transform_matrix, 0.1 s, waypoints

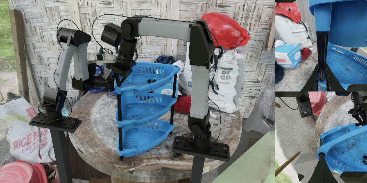R 64 33 407, 5 25 -97, 98 -18 1, 0. L 304 95 276, 23 -97 -6, -97 -23 0, 17. Camera -818 -287 879, 85 23 -48, 27 -96 0
right matrix: 0.168 0.984 0.054 0.064 0.951 -0.176 0.253 0.033 0.259 0.009 -0.966 0.407; gripper: 0.000
left matrix: 0.019 -0.973 0.228 0.304 -0.061 -0.229 -0.972 0.095 0.998 0.004 -0.063 0.276; gripper: 0.017

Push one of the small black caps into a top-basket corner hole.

right matrix: 0.169 0.984 0.052 0.068 0.947 -0.176 0.267 0.036 0.272 0.004 -0.962 0.425
left matrix: 0.038 -0.970 0.239 0.304 -0.074 -0.241 -0.968 0.096 0.997 0.020 -0.081 0.273; gripper: 0.000
